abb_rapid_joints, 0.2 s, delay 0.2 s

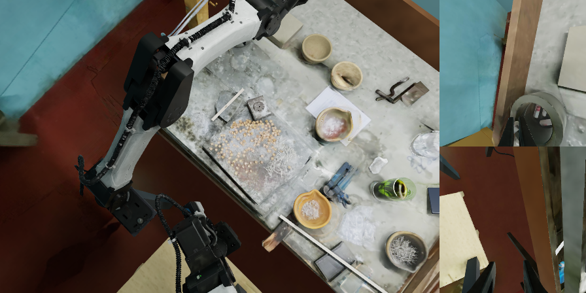R joints 72 82 30 -25 18 -9, 121 -23 -7, 37 11 -92, 92 -20 34, 31. L joints -1 137 122 -46 -37 4, 569 317 102, 40 59 -70, 20 -80 -56, 6. Camera 145 21 740, 17 14 -97, 69 -72 2
T_ROB_R: MoveAbsJ [72.4,82.1,30.2,-25.4,18.5,-9.3], vmax, fine, tool0;
T_ROB_R: g_MoveTo 30.7;
T_ROB_L: MoveAbsJ [-1.5,137.2,121.8,-45.9,-36.6,4.2], vmax, fine, tool0;
T_ROB_L: g_MoveTo 6.0;

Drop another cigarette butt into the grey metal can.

T_ROB_R: g_MoveTo 31.0;
T_ROB_L: MoveAbsJ [-1.6,137.0,121.1,-44.9,-36.6,4.0], vmax, fine, tool0;
T_ROB_L: g_MoveTo 0.9;
